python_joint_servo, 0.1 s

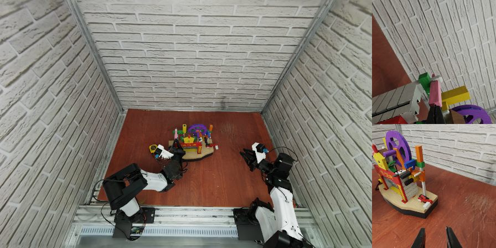R joints -22 44 24 -5 -60 -23, 266 -257 210, 75 62 -22, 64 -77 0, 25. L joints -54 93 28 74 -57 -60, 323 103 215, 99 7 8, -5 -38 92, 0. Camera -107 56 915, 62 -1 -79, 1 -100 2
right.servo_j([-0.390, 0.771, 0.419, -0.086, -1.045, -0.395])
right.gripper.move(0.025)
left.servo_j([-0.935, 1.618, 0.487, 1.299, -1.000, -1.043])
left.gripper.move(0.000)

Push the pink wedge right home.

left.servo_j([-0.919, 1.624, 0.495, 1.290, -0.981, -1.045])
